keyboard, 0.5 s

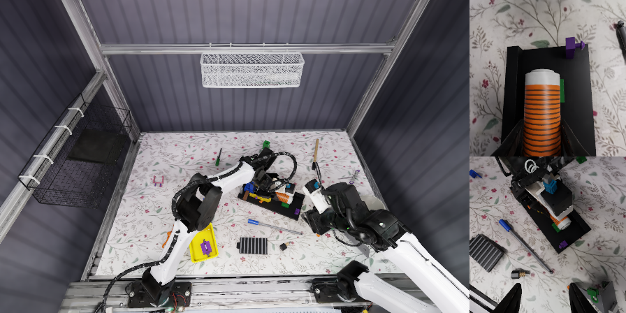R 246 685 322, -31 80 52, 86 0 50, 52. L 177 820 466, 60 80 -7, -39 22 -89, 37. Camera 872, 0 78 63, 100 0 0

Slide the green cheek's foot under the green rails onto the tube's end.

L> x37
